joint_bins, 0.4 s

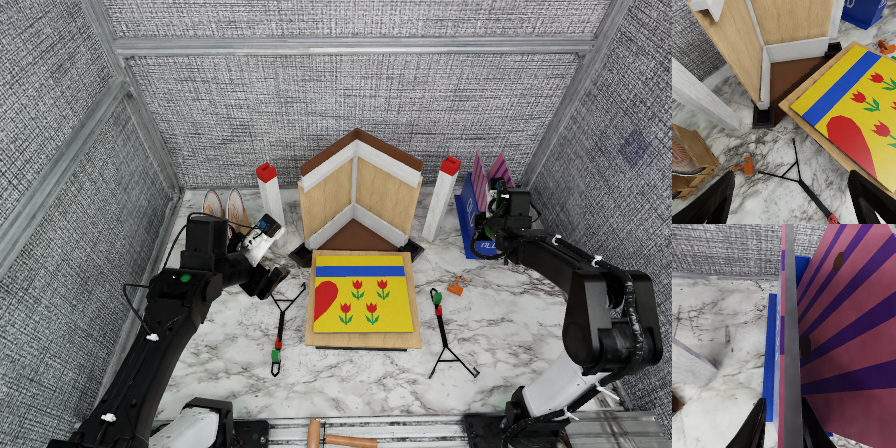R joints -1 95 60 -4 7 -3, 468 -336 151, 78 -14 -61, -9 -99 12, 25. L joints -8 60 55 -38 23 29, 291 197 240, 61 -48 -63, -69 -71 -12, 84. Camera -151 66 873, 65 -1 -76, -2 -100 0

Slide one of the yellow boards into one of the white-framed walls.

126 98 121 91 106 136 72 113 163 155 97 113 162 227
